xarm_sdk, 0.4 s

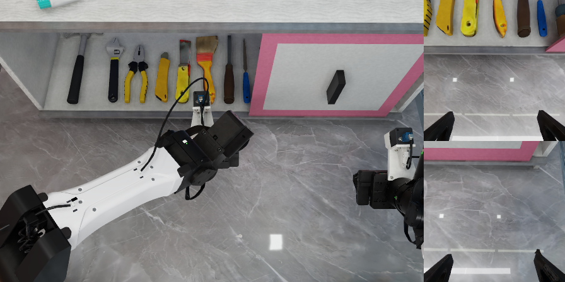R 262 -345 121, 57 0 -82, 0 -100 0, 92. L 340 14 123, 58 0 -82, 1 -100 0, 95. Camera -1 -9 879, 42 1 -91, 0 -100 -1
right.set_servo_cartesian([261.7, -344.8, 121.3, 180.0, -34.7, 0.2])
right.set_gripper_position(822)
left.set_servo_cartesian([339.6, 14.5, 123.2, 179.8, -35.2, 0.6])
left.set_gripper_position(843)

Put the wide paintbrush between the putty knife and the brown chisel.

finish()
